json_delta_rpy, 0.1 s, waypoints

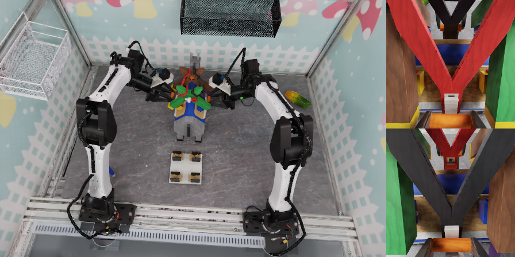R 424 -62 181, 4 86 -51, 100 -5 0, 37. L 432 100 181, -4 -86 -52, -100 5 0, 37. Camera -145 -12 944, 49 2 -87, 6 -100 1

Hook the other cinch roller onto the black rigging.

{"right": {"position": {"x": 0.5, "y": -1.3, "z": -7.5}, "rotation": {"roll": -1.0, "pitch": 0.1, "yaw": 0.1}, "grip": 0.00}, "left": {"position": {"x": 0.1, "y": -5.8, "z": -5.4}, "rotation": {"roll": 1.3, "pitch": 0.0, "yaw": 0.2}, "grip": 0.00}}
